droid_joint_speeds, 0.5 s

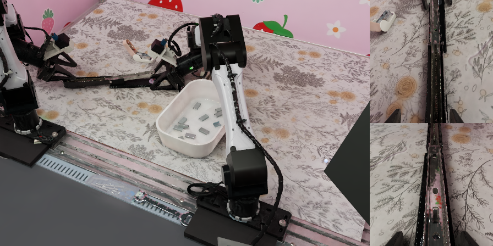R joints 36 152 117 -47 -61 -81, 330 109 12, -45 75 -48, 86 51 -1, 57. L joints 43 82 30 -42 52 112, 213 322 61, 52 -61 -60, -84 -49 -23, 50. Camera -535 -444 795, 65 34 -69, 45 -89 -2

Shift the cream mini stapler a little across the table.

[-0.14, -0.32, -0.25, 0.36, 0.06, 0.15, 0.39, -0.64, 0.07, 0.65, -0.09, -0.45, -1.05, 0.47]
